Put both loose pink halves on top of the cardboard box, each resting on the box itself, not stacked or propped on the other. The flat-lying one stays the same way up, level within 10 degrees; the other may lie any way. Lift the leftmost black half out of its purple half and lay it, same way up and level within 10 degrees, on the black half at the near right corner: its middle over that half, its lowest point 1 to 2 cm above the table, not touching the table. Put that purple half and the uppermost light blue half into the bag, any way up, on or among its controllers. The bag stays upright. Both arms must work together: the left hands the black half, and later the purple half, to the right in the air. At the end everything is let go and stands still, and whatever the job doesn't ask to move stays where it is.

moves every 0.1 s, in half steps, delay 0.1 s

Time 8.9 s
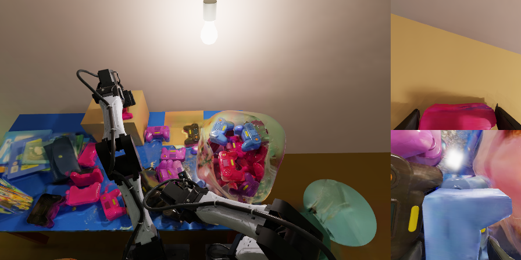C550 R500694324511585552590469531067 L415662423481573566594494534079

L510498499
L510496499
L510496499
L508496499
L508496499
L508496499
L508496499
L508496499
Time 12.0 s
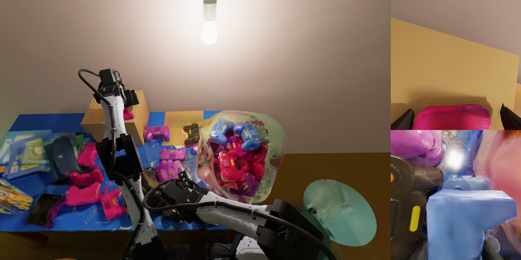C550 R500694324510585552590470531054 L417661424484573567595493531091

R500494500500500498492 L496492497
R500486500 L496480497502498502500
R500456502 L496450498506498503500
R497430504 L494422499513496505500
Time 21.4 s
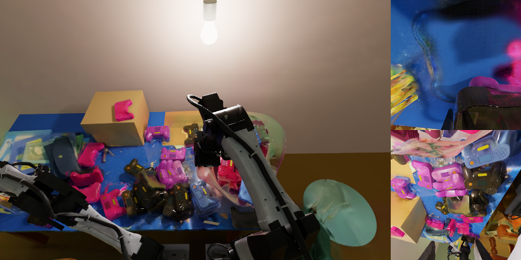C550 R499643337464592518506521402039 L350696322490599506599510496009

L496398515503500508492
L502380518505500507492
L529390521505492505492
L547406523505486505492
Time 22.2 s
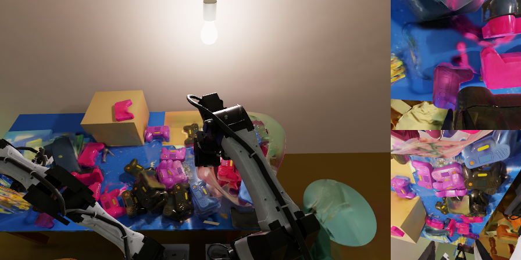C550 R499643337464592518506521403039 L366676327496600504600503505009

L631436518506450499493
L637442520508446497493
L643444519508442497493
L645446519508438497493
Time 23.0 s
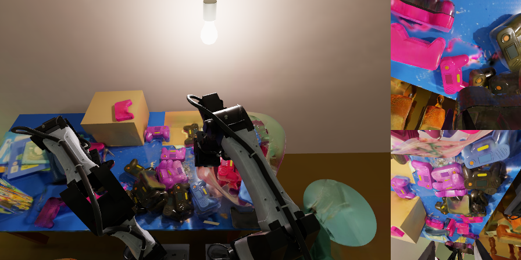C550 R499643336464592518506521402039 L414664334502600504587497550009

L658466509510412483493
L658470507510406479493
L658474505509402477493
L656476503507398475493
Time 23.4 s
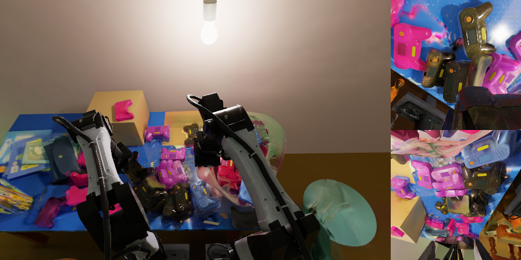C550 R499643336464592518506521402039 L441661337507599508563489577009

L650478504507398475493
L646480505509396473493
L631482502507400473493
L621482500503404475493
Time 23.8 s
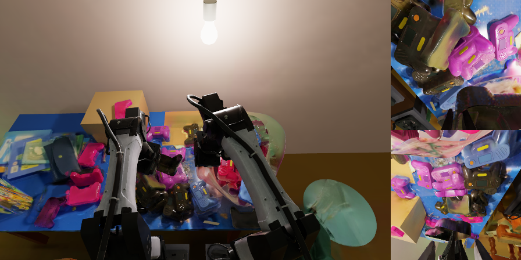C550 R499643336464592518506521402039 L467660338512598516526481595009

L585484500502422480493
L556486499502436484493
L520488498503456492493
L504486498504472498493
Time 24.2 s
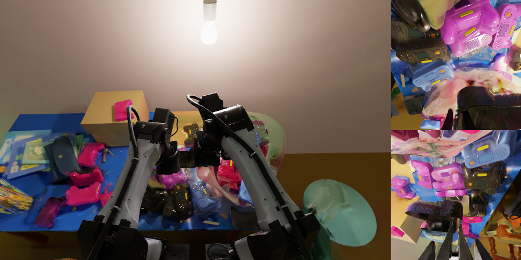C550 R499643336464592518506521402039 L483659339516597520492481598009

L494488499504484500493
L494488499506490501493
L494488499506494501493
L494488499506496501493
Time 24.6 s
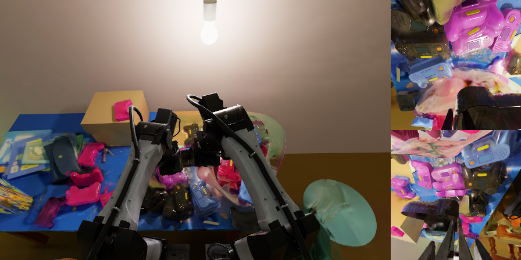C550 R499643336464592518506521402039 L483659339516597521484482597009

L496488498
L496492500
L498496502
hold
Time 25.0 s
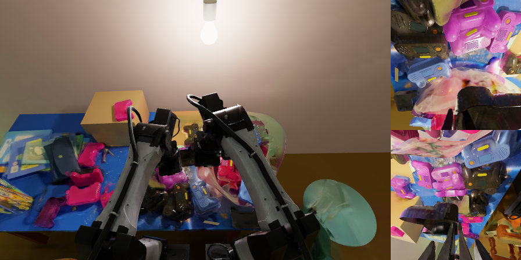C550 R499643336464592518506521402039 L483658339515596523482479596009

hold
R494508499
R490514499
R478532501
R468548500498498498500
R469556498
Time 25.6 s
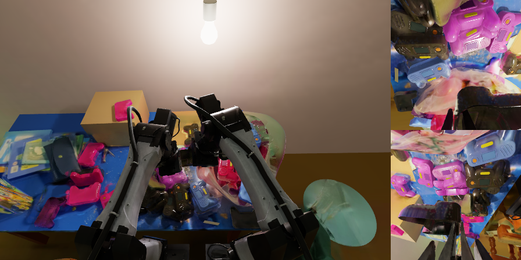C550 R496645337463591518507522403039 L483658339515596523482479596009

R476554503
R486546504498504496500
R494538503498504496500
R500528500497504494500
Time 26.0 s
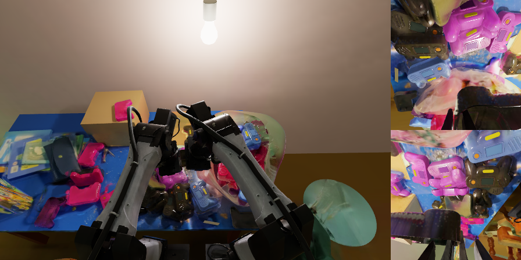C550 R491651338462591517509522403039 L483658339515596523482479596009

R502522500497504494500
R502518500498504496500
R502516500
R502516500
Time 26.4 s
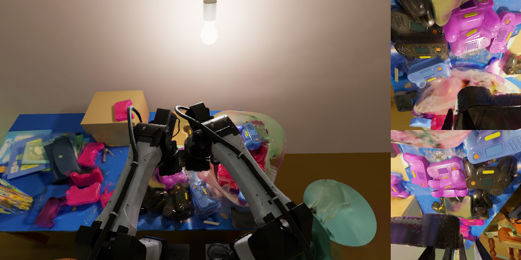C550 R491652338462591517508522403039 L483658339515596523482479596009

R502516500
R502514500
R502508500
R502504500
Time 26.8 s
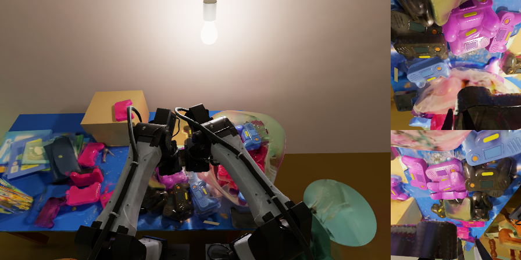C550 R491653338464592517507521402039 L483658339515596524482479596009

hold
hold
R500500500500500500462
R500500500500498500462
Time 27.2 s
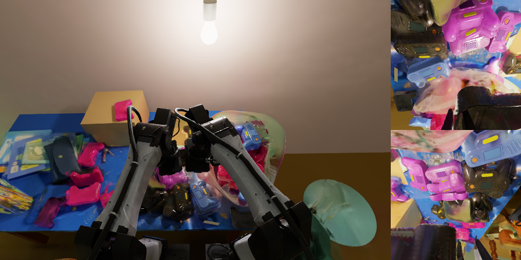C550 R492654338464592517507521402027 L483658339515596524482479596009

R500500498500498500487
R500500498500498500493
R500500498500498500493
R500500498500498500493
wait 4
L500500500500502502527
L500500500500502502527
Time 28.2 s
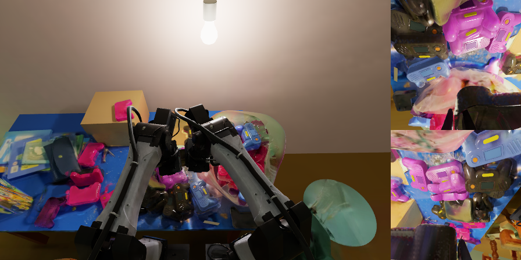C550 R492654338464592517507521402009 L483658339515596524482479596012

L500500500500502500518
hold
hold
hold
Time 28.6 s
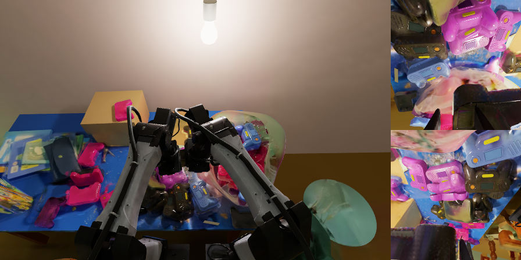C550 R492654338464592517508521403008 L483657339515596524484479596034

L498492496
L497482494
L478458487498504504500
L461442479497512508500
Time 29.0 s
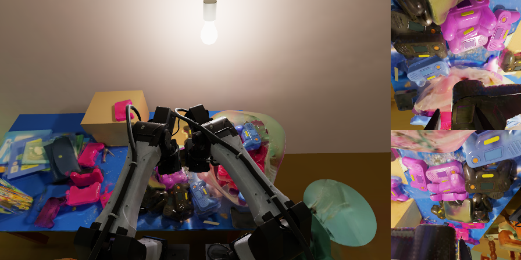C550 R492654338464592517508521403008 L483655338515596524484478596034

R511502491 L417458484495536523500
R524504481498504498493 L382486492494558535500
R555506457498506498493 L356512493490578548500
R582504442502508500493 L344518489488592554500
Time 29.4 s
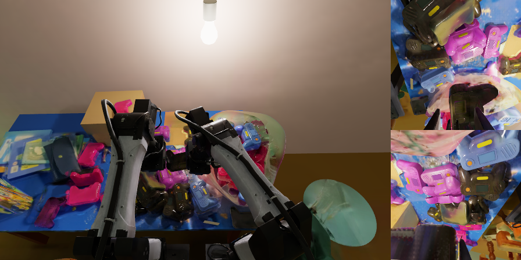C550 R493656336466593515508518402008 L469648336508597521499479598034

R604504429504510500493 L339520483490596554500
R609508422504508500493 L336522475490598552500
R604510425502504500493 L339534469491596545500
R596512430502500500493 L346548458489594540500
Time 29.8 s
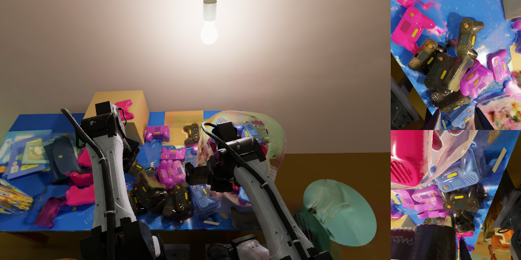C550 R511658322469594515499515401008 L442649335491597522540483590034

R585514439506498499493 L357554449491588529500
R578518446510494499493 L369558447496586521500
R575526451515494488493 L381566450501582510500
R573532453520494479493 L388576457506582501500
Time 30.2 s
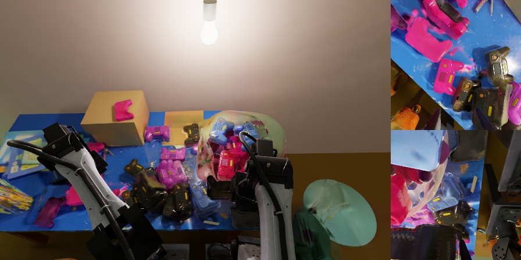C550 R527661311471594516490514401008 L413655327480594527569494572034

R571538453515492474493 L391582461507580495500
R571546453505490473493 L391580465513578492500
R564550460498484484493 L390566473520574498500
R558552463492480497493 L385550480525570503500
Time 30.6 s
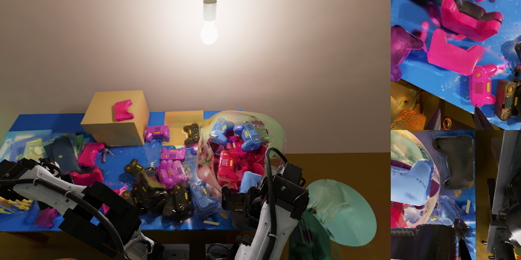C550 R538668303481595523487520403008 L392669317493594532588490547034

R549548470495476513493 L391542483525566505500
R541546473499474522493 L399542482525560503500
R532536480504476516493 L411540483523552503500
R525526489509478505493 L419536484522546501500
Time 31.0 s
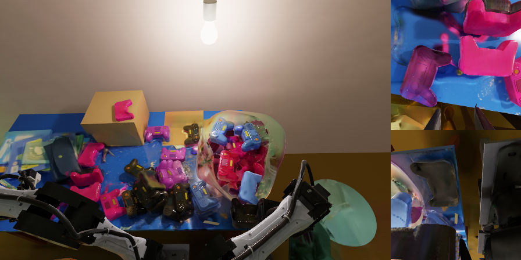C550 R546676297471594515488512402008 L372676312503591540597488520034

R516514496510484497493 L430532486520540502500
R512506501508490497493 L432530488521536504500
R508502501504494498493 L438532487519530506500
R508502501 L440532487517524508500
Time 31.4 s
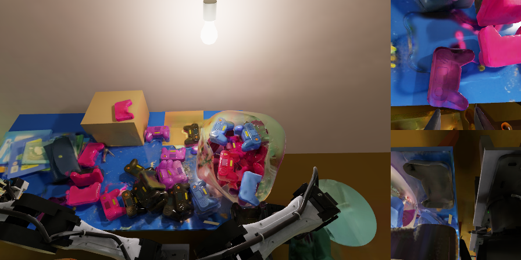C550 R547678296467593515495514401008 L359681308511589545599487500034

R508502503 L454528489515518508500
R508502503 L465524492513512508500
R506500501 L484518498512508503500
R504500500 L496512500510504499500
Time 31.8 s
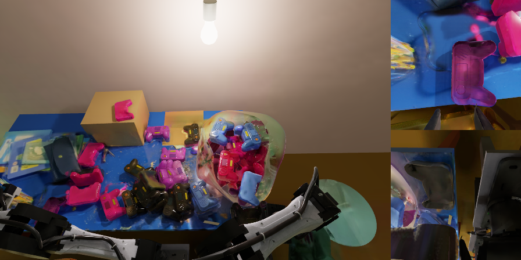C550 R548679296467593515496515401008 L350684306509588547599495490034

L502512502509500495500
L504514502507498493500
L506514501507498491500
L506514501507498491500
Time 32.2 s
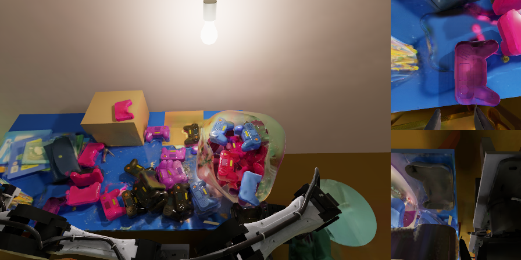C550 R548679296467593516496515401008 L350684306509587548599496489034

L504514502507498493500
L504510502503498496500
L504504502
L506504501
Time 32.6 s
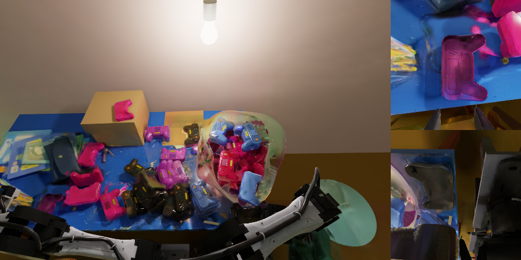C550 R548679296468593516496515401008 L350685306510586550599494489034

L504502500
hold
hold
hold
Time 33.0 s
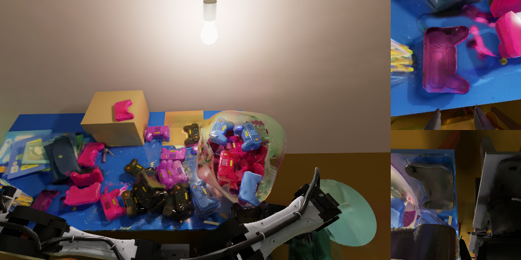C550 R548679296468593516496515401008 L351686306512585551599493489034

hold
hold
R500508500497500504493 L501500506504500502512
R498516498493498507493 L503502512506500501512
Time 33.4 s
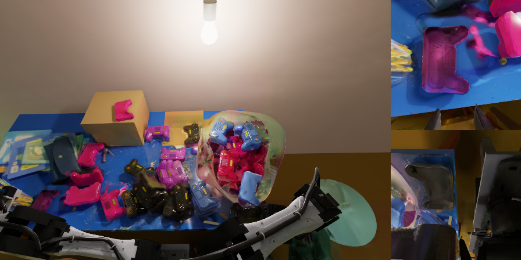C550 R548679296468593516496515401008 L351687306512585551599492489037

R491534493484496518493 L507502525514498502506
R482552488475494525493 L509496537523496505500
R480562488469494530493 L517490554527496507500
R483562490467496528493 L522484566527496507500
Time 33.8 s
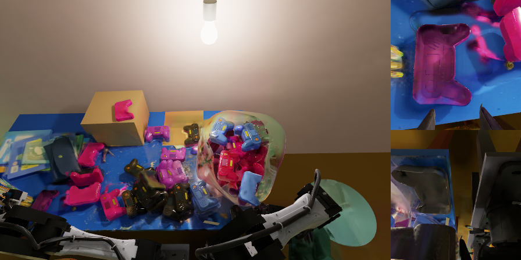C550 R548685296458590509497508400008 L352694309512582556599492490046

R486554498470498522493 L525490570521496506500
R486546504476500517493 L527498577514498502500
R489532509483502510493 L518506562508500499500
R488524516487502506493 L506510546
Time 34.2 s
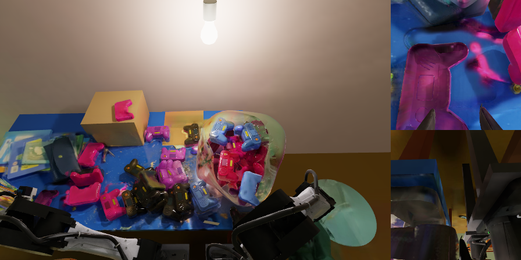C550 R548694297448586497499496400008 L355698317510577563599495491046

R490516513490502503493 L489508527
R489510509492502503493 L490518519
R489504505495504505493 L494522517
R488502503 L496524517
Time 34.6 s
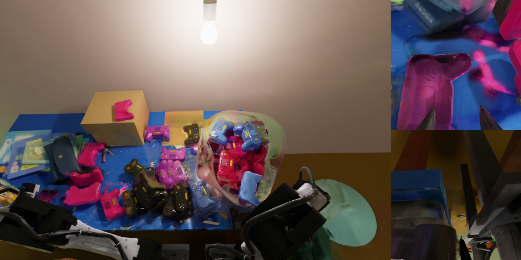C550 R548697299448585494500493400008 L354699320508576564600497492046

R490500501 L498518516
R490500501 L498510516
R490500501 L498508516
R490500501 L498508516
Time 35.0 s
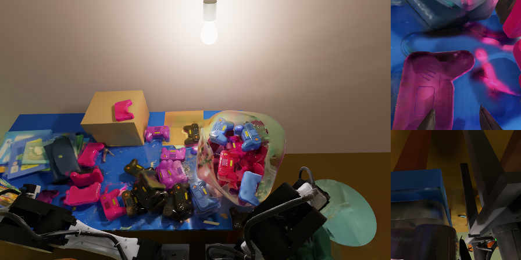C550 R548697299447585494499492400008 L354701320508576564600496492046

R492500501 L498508516
R494500499 L500506514
R496500498 L499506508
R496500498 L498504502
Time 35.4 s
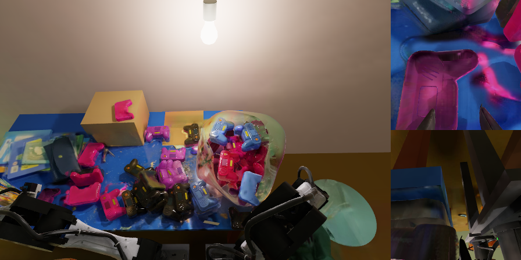C550 R547697299447584494498492400008 L354702322509575565600496491046

L498504500
hold
hold
hold
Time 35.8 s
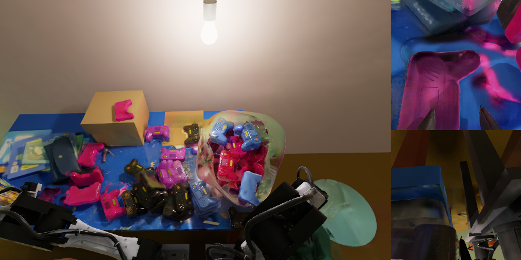C550 R547697299446584493498491400008 L354702323509575565600496491046

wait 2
R500500500500500500523
R500500500500500500523
R500500500500500500516
hold
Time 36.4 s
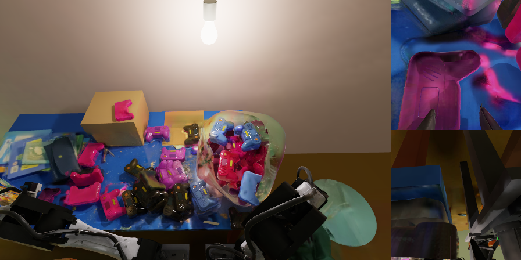C550 R547697299446584494498491400030 L354702323509575565600496491046

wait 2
R502494498 L500500500
R504486498 L500500502
R510466497 L501498510
R520448498 L504496516500502502500
R529428505507498489500 L505496522
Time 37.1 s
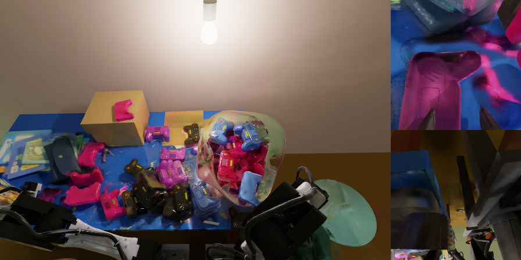C550 R545694298443581491499488401030 L354702323509576565600496492046

R529414507508498487500 L507496521
R525420509518502466500 L506496517
R522432512528506444500 L505494511
R512434517535498437500 L507494505
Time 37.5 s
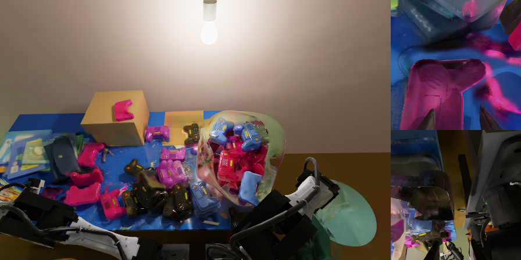C550 R546681299449586496497493400030 L354702327509576564599497490046

R507430523535488439500 L506494503
R503438538533460458500 L506494503
R502444546529440474500 L506494501
R500458550525422487500 L506494501
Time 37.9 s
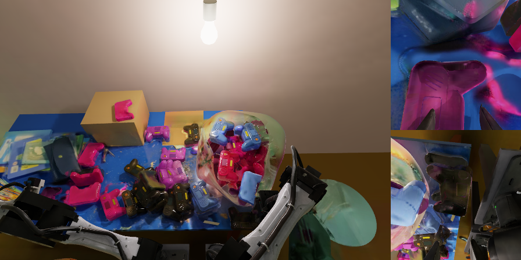C550 R545671303474596510511513401030 L354702327509576564600497491046

R499466555525410493500 L506494501
R497474557532406484500 L506494501
R497474559543408473500 L506494501
R497470561556414463500 L506496499
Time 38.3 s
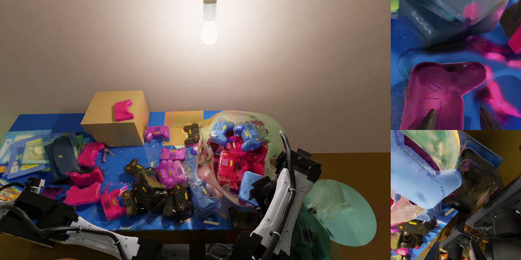C550 R544669311473596508551521417030 L354702327509575565599496491046

R499466559562418460500 L504496498
R498468551558424463500 L502496498
R495476545550426464500 L500496498
R492486531535440472500 L500496498
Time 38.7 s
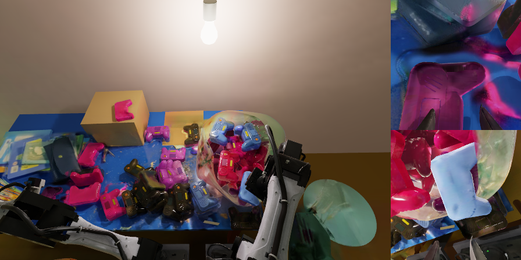C550 R544665320484594529583529453030 L354702327509575566599496491046

R493488523528454479500 L498496498
R497490512518472486500 L498496498
R499492508513482490500 L498496498
R499492506507490495500 L496496498
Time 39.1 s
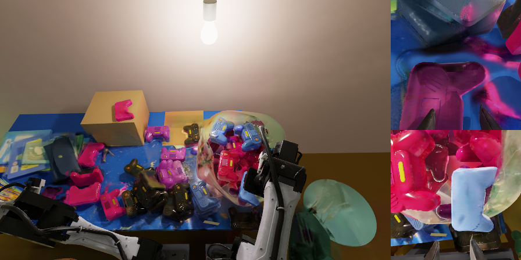C550 R543664323486592537593525474030 L355702327509575566599496491046

R501492506507492495500 L498496498
R501492506508494497500 L496496498
R501492506508494497500 L496496498
R500492504506496497500 L496496498
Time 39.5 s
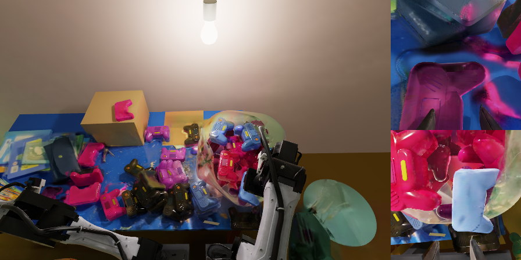C550 R543664324486592537594524477030 L355702327509575565599496490046

R502494504 L496496498
R502496502 L496496498
R502496502 L498496498
L498496498
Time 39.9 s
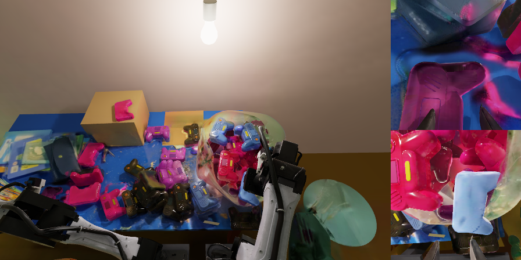C550 R543664324486591538595524479030 L355702327509575565599496491046

L498496498
L498496500
L498496500
hold
L498496500
hold
L498496502
R502506502504500498540 L498496502
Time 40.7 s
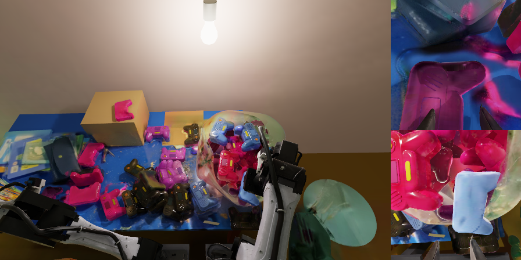C550 R543664324486591539595524479030 L354702327509576565599496491046

R504514503505500495540 L498496502
R508536501507500493519
R509560495505500493500
R509572495503500494500
